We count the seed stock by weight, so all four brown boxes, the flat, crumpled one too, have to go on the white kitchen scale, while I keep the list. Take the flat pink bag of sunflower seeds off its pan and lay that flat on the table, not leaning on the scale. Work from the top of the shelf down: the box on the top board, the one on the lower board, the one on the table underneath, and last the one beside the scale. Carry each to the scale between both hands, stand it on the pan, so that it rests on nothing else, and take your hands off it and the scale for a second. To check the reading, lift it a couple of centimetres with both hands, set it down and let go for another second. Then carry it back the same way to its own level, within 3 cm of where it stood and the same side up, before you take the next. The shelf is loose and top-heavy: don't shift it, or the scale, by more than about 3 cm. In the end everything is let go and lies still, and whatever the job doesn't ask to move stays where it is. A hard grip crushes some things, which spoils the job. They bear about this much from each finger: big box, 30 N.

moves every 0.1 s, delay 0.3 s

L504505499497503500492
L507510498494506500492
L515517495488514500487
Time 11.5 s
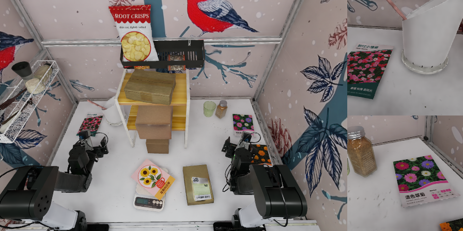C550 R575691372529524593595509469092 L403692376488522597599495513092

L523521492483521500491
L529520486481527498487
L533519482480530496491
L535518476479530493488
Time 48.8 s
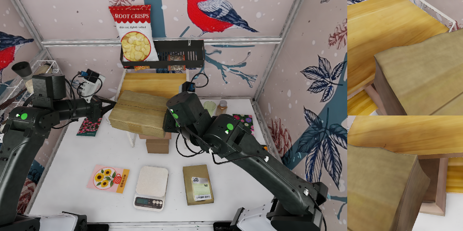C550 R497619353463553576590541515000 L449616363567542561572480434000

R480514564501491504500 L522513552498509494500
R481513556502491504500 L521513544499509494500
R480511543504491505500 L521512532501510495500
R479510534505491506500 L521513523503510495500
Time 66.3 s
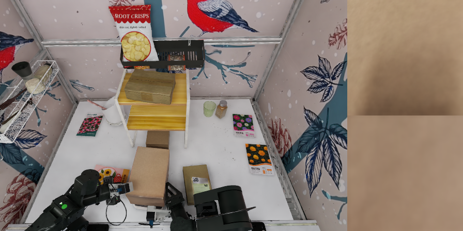C550 R491697320461510592506401514051 L454696322572552546525542413000

R523501502500502496500 L481508500498498503500
R524499502501503496500 L477505507500494503500
R523496505502506498500 L480508508499492505500
R523498509502510498500 L484512506498492506500
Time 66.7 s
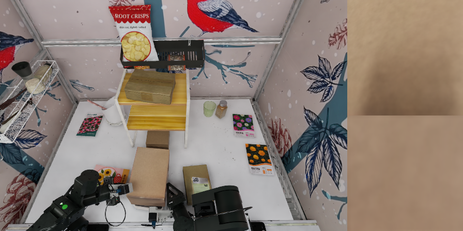C550 R492698319457512590504401515051 L454696321574550544524541412000

R521498511503512498500 L486517503496493507500
R521498512503512498500 L486518504496492508500
R521498512503512498500 L485518504496491508500
R521498512503512498500 L485518505496491508500
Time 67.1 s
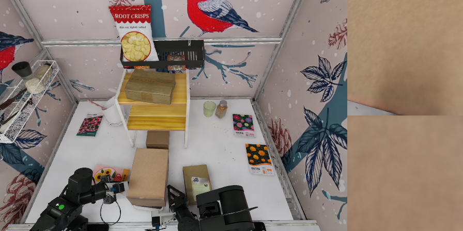C550 R493698317451513586502401517051 L452693322576546545525543413000

R520498511503512498500 L485517506497491508500
R518497510503511499500 L487514507498491507500
R516497509502510499500 L489511507499492506500
R513498507502508499500 L491508506500494504500
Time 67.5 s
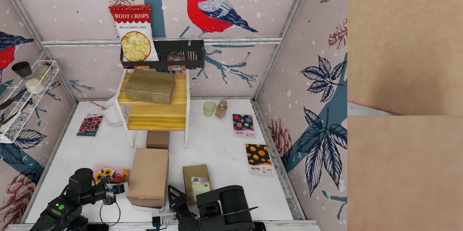C550 R493698318452514586502401516051 L452694321576548544524541412000

R509499505501506499500 L494506504500496503500
R506501503501504499500 L497504502
R503501502 L499503500
L500502499
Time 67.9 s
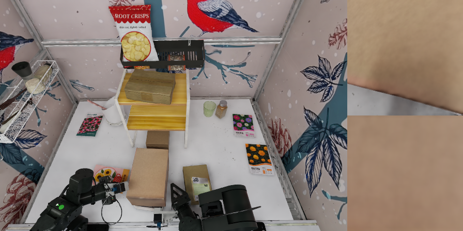C550 R496697319458512590502401514051 L449697323571552547527542413000

hold
hold
R498501499 L502500499
R498501499
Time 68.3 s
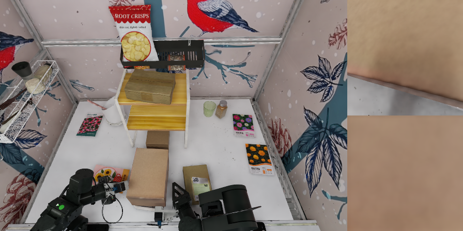C550 R498697320461512591502401514051 L448698323569554549528542414000

R498501499
hold
hold
hold
hold
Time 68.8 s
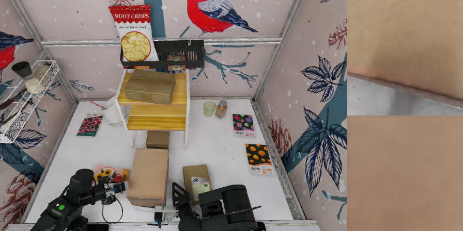C550 R498697320461512591502401514051 L448698323569554549528542414000

hold
hold
R497500498 L498502497497498499500
R495500496500498501500 L495505493494494499500
R490500496500497500500 L500501495496493498500
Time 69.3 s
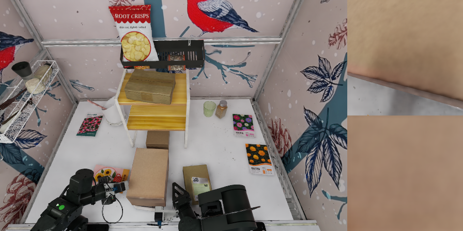C550 R498697320461512591501401514051 L448698323569554549529542414000

R485501495500497500500 L505497498499492497500
R481499496499497500500 L510497501500494498500
R480500497499497499500 L511495505502494498500
R482500498500497499500 L511497504501496499500
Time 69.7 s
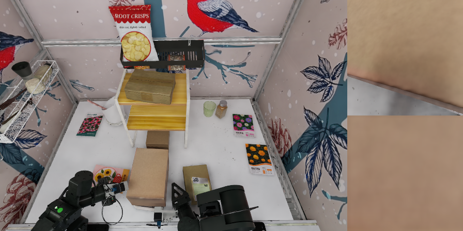C550 R497698320460512591502401514051 L449697322570552549531540414000

R483499499 L512501501500499501500
R487499498 L507501502
R488498497500497501500 L505500501
R487498496499495501500 L504498500
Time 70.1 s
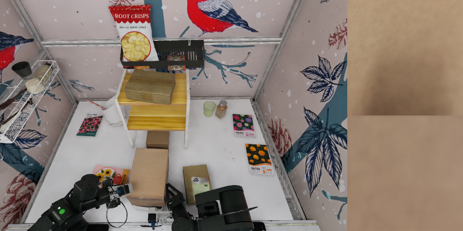C550 R492697319459512591502401514051 L454697320570552549532539413000

R487498496499495501500 L504498499
R487498496499495501500 L503498499
R487498496499495501500 L503498499
R488498496499495501500 L503498499
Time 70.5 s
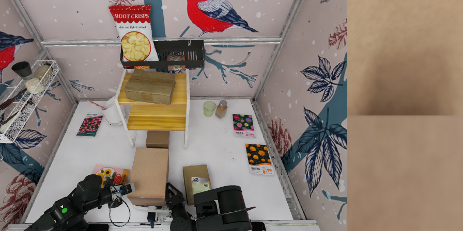C550 R492697320462511592502401513051 L455697321569553550533539414000

R488499496499495501500 L504498498
R487492494501493501500 L504493498501502498500
R484486493503492501500 L504489497503502498500
R483484493503490499500 L505480495502504496500
